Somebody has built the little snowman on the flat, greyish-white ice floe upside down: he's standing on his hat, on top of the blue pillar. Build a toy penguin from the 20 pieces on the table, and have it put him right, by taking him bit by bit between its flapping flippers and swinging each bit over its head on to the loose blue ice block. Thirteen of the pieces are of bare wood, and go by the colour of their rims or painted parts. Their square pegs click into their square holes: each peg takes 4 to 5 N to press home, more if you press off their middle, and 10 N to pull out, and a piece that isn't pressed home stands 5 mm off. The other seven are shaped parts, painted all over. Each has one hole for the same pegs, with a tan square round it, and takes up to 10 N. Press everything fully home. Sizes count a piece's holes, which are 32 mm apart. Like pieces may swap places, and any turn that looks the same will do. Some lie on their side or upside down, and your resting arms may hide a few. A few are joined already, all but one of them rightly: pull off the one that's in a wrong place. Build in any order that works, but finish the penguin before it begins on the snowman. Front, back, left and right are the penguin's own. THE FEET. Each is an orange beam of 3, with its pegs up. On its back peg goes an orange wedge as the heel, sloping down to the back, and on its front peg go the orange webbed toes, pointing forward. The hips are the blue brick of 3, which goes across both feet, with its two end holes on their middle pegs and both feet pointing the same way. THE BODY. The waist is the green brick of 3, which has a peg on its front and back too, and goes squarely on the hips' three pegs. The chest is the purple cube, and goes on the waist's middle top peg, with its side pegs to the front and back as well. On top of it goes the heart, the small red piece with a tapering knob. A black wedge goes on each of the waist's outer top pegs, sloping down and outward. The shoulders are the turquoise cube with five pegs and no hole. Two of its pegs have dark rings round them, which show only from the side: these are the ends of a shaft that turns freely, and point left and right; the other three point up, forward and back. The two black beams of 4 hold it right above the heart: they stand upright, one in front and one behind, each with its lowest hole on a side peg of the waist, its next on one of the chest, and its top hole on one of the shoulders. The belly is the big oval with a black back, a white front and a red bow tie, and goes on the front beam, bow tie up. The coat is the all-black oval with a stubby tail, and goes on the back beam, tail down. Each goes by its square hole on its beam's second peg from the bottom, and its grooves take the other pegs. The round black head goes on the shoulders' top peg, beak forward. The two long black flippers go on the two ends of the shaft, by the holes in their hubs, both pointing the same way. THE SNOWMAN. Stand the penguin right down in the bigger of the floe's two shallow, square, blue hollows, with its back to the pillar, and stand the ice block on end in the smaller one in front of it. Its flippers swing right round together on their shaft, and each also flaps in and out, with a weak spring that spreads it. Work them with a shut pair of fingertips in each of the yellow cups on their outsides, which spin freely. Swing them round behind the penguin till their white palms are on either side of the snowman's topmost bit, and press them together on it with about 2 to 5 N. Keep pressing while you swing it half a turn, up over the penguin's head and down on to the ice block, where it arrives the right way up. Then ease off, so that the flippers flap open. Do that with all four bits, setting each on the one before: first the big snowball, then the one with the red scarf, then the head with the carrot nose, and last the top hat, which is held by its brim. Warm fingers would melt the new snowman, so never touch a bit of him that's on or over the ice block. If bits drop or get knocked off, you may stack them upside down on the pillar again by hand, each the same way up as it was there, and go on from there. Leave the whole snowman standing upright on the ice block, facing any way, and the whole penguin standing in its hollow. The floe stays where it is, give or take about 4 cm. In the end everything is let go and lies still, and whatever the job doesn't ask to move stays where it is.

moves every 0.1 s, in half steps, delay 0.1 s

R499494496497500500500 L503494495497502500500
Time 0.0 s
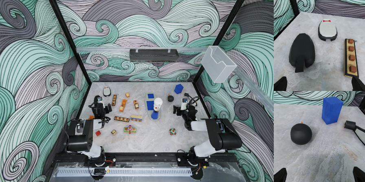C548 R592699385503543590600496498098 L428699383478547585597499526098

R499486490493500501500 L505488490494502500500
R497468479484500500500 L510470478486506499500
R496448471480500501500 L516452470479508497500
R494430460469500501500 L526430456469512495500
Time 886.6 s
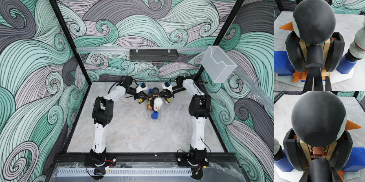C548 R548678398412547494493499600029 L516678393588548502505495400016

R499486496 L500486513508498501500
R500484497 L500486513508498501500
R500482497 L500486513508498501500
R499482498 L500486513508498501500
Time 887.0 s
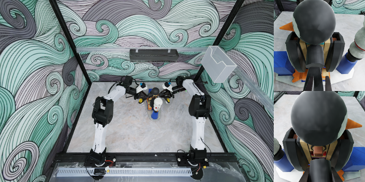C548 R548679397412547494493500600029 L516678393588548502505495400016

R500482497 L499490511508498501500
R499482498 L499494508
R500482497 L500496506
R500482497 L500496506
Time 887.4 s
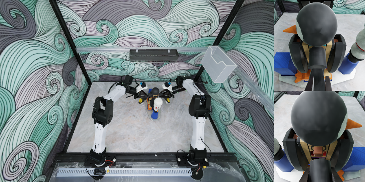C548 R548679397412547494493500600029 L516677394588548503505497400016

R500482497 L500496506
R496482495 L505494506
R493480492 L511494506
R493482492 L511494506
R493486495 L517494507
R496488498 L518498508
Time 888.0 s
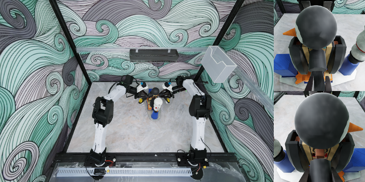C548 R548678397412547494493499600029 L517677394588548504505498400016

R499492498 L513500509503496500500
R499492498 L508500509
R499492498 L502500509
R499490498 L500500506
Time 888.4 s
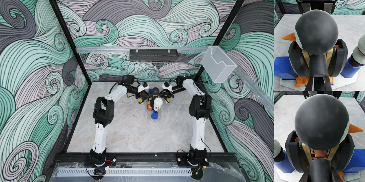C548 R547677397412547494493499600029 L519676394588548504505499400016

R499490498 L500500506
R499490498 L501500504
R499490498 L501500504
R499492498 L501500504
R499492498
R499492498
R499492498
R499494498
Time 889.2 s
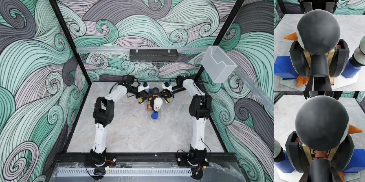C548 R547677397412547495493499600029 L519676395588548505506499400016

R499494498
R499496498
R499496498
R499496498
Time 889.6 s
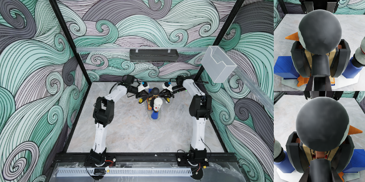C548 R547677397412547495493498600029 L519676395587548506507500400016

R500496500
R499494498
R500494500
R500494500
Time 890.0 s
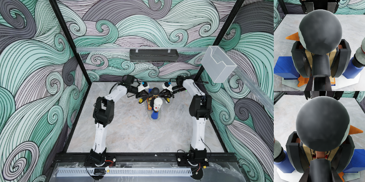C548 R547677397412547495493499600029 L519676395588548506507500400016

R500494500
R496494501
R490494501
R487494500
R486494502
R490494501
R494496502
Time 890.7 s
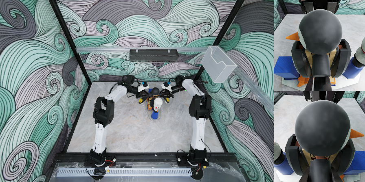C548 R546676397412547495493498600029 L519676395588548506507500400016

R496496501
R496496501
R496498501
R496496501
R497498500
R496496501
R496496501
R496496501
R496496501
R496496501
R496496501
R475492495500496506490 L514494488500506497500
R453488488499490508490 L527488479502510493500
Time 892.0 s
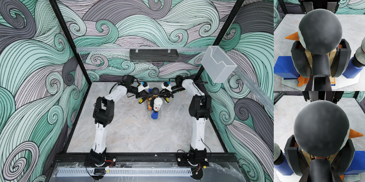C548 R546677397412547495494499600029 L519676395587548506507500400016

R440482483499488511490 L540484470502516490500
R427476476500486513490 L554478461504520489500
R421474476500488516490 L561476458504522486500
R414472474500490518490 L566472454505524485500
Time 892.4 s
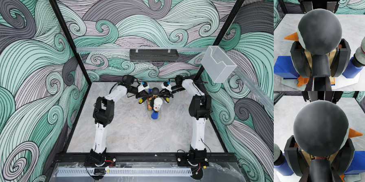C548 R546676397412547495494500600029 L519676395587548506507500400016

R417470474501488523490 L567472455505524485500
R417470474502484527490 L566472457505524485500
R418468473502478527490 L564472455505524485500
R419470470501474528490 L566472457505524485500
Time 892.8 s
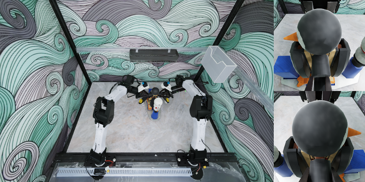C548 R546676397412547498497500600029 L519676395587548506507499400016

R419470470500474524490 L566472457505524485500
R419470467497474521490 L566472457505524485500
R424470468497480518490 L564472458505524485500
R431474472496486517490 L562474459505524485500
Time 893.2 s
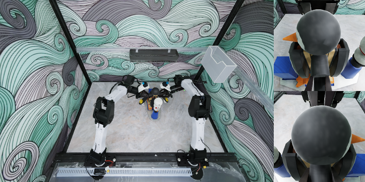C548 R544676397412548494492498600029 L520676395588548505506499400016

R445480479497492515490 L548478469505518488500
R460484484497498515490 L534484478503512492500
R472490490498498513490 L522488486503508495500
R482494494498498510490 L513492494503506495500
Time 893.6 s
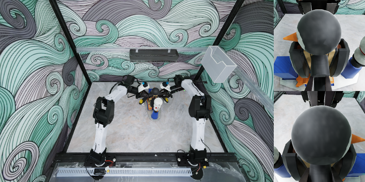C548 R544676397412548495494498600029 L520676395587548505506499400016

R483494496498496510490 L513492494503506497500
R492498499498498507490 L504496499503502497500
R498500501498498504490 L498498504502500499500
R501502502 L495500504
R505504503498500501490 L497498503
R510506505497502500490 L497500503
R515508508 L497500503
R518508508497502497490 L497500503
R517508507 L498500504
R512508505 L497500503
R507506505497500500490 L498500504
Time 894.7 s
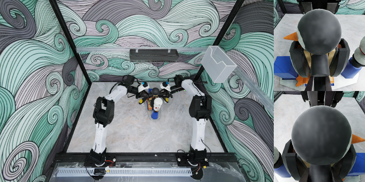C548 R544676396412548496494498600029 L520676395587548505507499400016

R503504503 L498500504
R503506503 L497498503
R507506505 L497500503
R507506505 L498500504
R507506505 L498500504
R507504505 L498500504
R507506505 L498500504
R507506505 L497500503
R507506505 L497500503
R507506505 L498500504
R507506505
R507506505 L498500504
R505504503 L498498504
R503504503 L497500503
R503504503 L498500504
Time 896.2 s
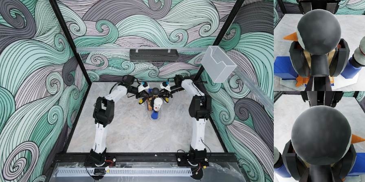C548 R544676396412548495494499600029 L520676395588548505506499400016

R503504503
R503504503
R503504503 L498500504
R503504503 L498500504
R503504503
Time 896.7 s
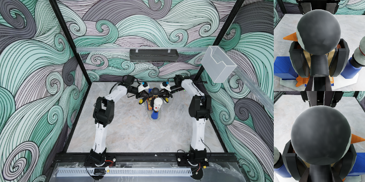C548 R544676396412548495494499600029 L520676395588548505506499400016

R501504502
R501504502
R503504500
R503504500501500502523 L490496501
R501504502501500502523 L482490500
R513500502501500502520 L465482499
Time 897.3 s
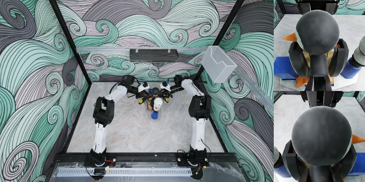C548 R544676397412548495494499600040 L520676395588548505506499400016

R523494502 L446476496
R539488503 L438472496498496501500
R551488501 L438466490
R554498495490500501500 L445476482499492493494
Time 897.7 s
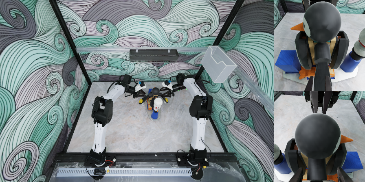C548 R548672399412547498495494600050 L513677396588548505507498400016

R550504488487502500500 L448492476495488485494
R539518484486512502492 L446518481492480478493
R534528487487520503492 L446528496494474471500
R522526489491518502495 L460512506499478474500
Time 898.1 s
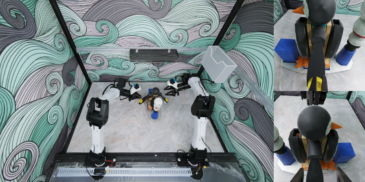C548 R557672399411546500499498600045 L504682392589544508513491401005

R527510503502528506489 L464502513502480472496
R533506511506538510489 L463496516505480469500
R540516510505546515483 L479504510502486475500
R548520522507550518488 L499504511501494480500
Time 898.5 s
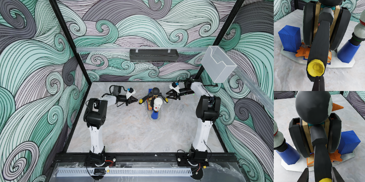C548 R561678395411544510513505599029 L498691391593534516523483404000

R549522532508548522483 L521494519505500488500
R550522533509548526489 L526508512501504492500
R550518533511542528486 L521508506
R545508530512536526492 L514498507
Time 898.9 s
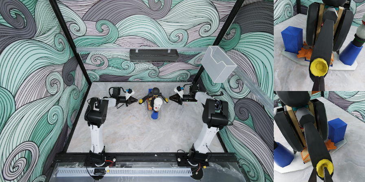C548 R569686395412536531537512592005 L499693392595528517522482404000

R536492530516526521500 L505488509
R515486524515516514500 L502488509
R499488517513508509500 L502492506
R489498509508504506500 L502494506
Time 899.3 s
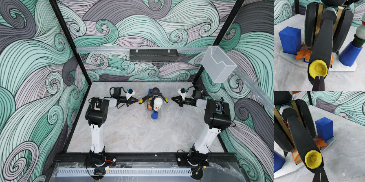C548 R575689398414526543548515586000 L500693392595527516521482404000

R490506504504502505500 L502494506
R486512499 L502494506
R480520496498498501500 L502494506
R476526494 L502494506
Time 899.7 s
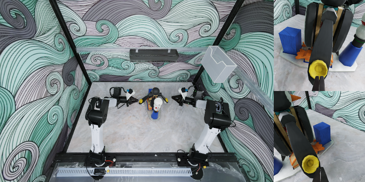C548 R574687399414522545549514586000 L500693392595527516521482404000

R476530494496496501500 L502496506
R482526494 L501498504
R488524495
R490518495
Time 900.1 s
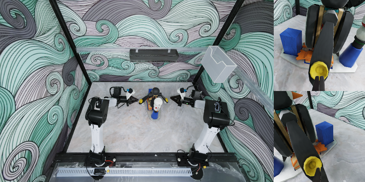C548 R572689399412522543547516587000 L500692393595527516521482404000

R492516497
R492516497
R492518497
R492516497
R492518497
R492516497
R492518497
R492518497
R492516497
R492516497
R485522495499498498500 L507506502
R478528493496496498500 L515510503498502501500
R471532494494494500500 L521516503
R468534493494494500500 L524518503497504503500
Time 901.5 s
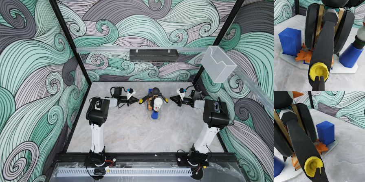C548 R571690399412522542546517587000 L501693393595527515520482404000

R469532495496494498500 L521518503497504503500
R472528498497496500500 L520514504
R475526498499496498500 L516516500497504503500
R476524500499496498500 L514518498
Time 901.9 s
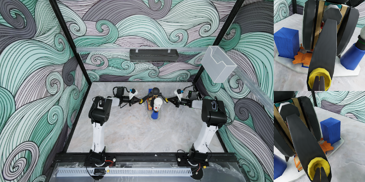C548 R567693398410523538543520588000 L505695394595527513518482403000

R479522500 L513518500496504501500
R483518502 L506514498
R483518502500498497500 L509512498
R483518502 L509512495
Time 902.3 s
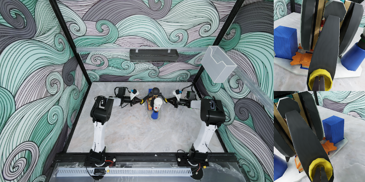C548 R565695398409523536540521589000 L507697394595528511517481403000

R480520501499496498500 L513512497496504501500
R483520499 L509510498
R489518499 L504506499
R492516497 L499504496
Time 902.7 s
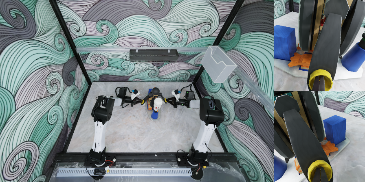C548 R563696398409523534539521590000 L509698394596528510515481403000

R492514497 L499504496
R492514497 L498506494
R492514497 L498506494
R492514497 L498506494
R492514497 L499506493
R493514498 L498506494
R493514498 L498506494
R496512498 L498506494
R497508500 L499506493
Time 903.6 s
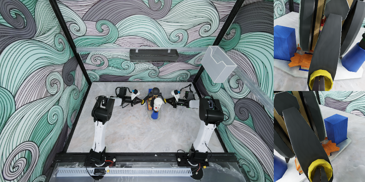C548 R562697398409523533538522590000 L509698394596528510515481403000

R497508500 L498506494
R497508500 L498506494
R497508500 L499506496
R497508500 L499504496
R497508500 L499504496
R497508500 L499504496
R497508500 L499504496
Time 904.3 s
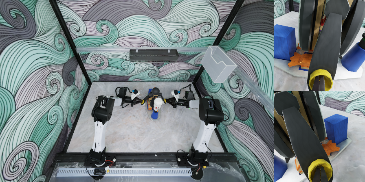C548 R562697398409523533538522590000 L509698394596528509515480403000

R499508498 L499504496
R500508497 L499504496
R502508499 L499502496
R502508499
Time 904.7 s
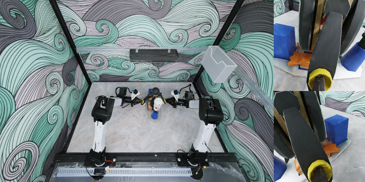C548 R562697398409523533538521590000 L509699394595528509515479403000

R502508499
R500506494 L500502494
R500506487 L501500489
R500504482496502498500 L503500482
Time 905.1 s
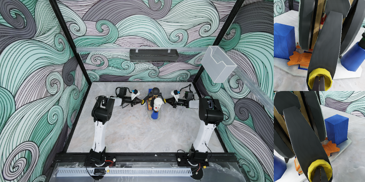C548 R562697397409523533538521590000 L509699394595528509515479403000

R499498477 L503498473500504500500
R499490472497504497500 L505492464
R498482467 L506484461501504502500
R498472464500504497500 L506474455503504500500
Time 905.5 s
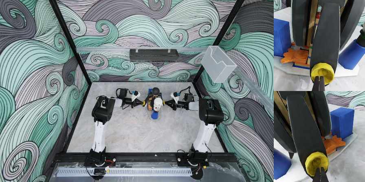C548 R561700393408524532538525589000 L510701390595529507514476404000

R500470466 L507464457506506500500
R500468466 L506460458506508498500
R498468467504502499500 L507460459506508495500
R497466466 L509462455503512492500
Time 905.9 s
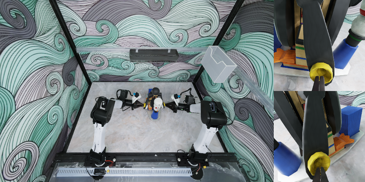C548 R561698386409524532538526589000 L511699385595530504512475404000

R494464466506500500500 L511460448501516489500
R491460465506498500500 L515448447503520485500
R488456465507498502500 L515438447506524482500
R489450462510496502500 L516430449508524482500
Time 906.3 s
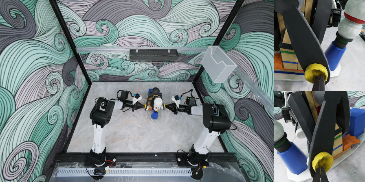C548 R560696382409524532538525589000 L513697380596527499506474404000

R486446459511494504500 L516426449510522484500
R488440465514494504500 L512426453512518487500
R488438465515494503500 L509426455514512488500
R492436470518496503500 L504428462515508490500
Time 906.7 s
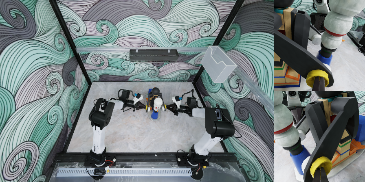C548 R558689376408522532537520591000 L516690374597521490495477403000

R495434473518496503500 L501428467516506491500
R497432481520498501500 L500424479519504491500
R498430486521498500500 L498424483521502490500
R496430490523498499500 L500426487522500492500
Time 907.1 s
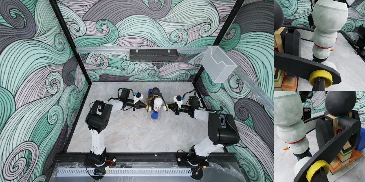C548 R558681374408520534536511592000 L516682371598519490493483402000

R495432491523498499500 L503426492523500493500
R493434495521498497500 L505428496523498493500
R492432499521498497500 L507428502523496493500
R494434505521498497500 L507432508523494493500
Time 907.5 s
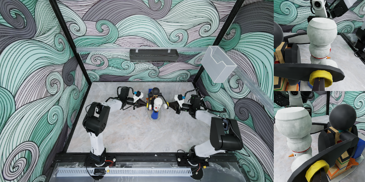C548 R557674373408517535536503593000 L517675370598518491492489401000

R494438508521498497500 L506434510524494495500
R495446510517500498500 L506440513522494494500
R496450511517500498500 L505444515520494496500
R498454510516500497500 L503450513517494496500
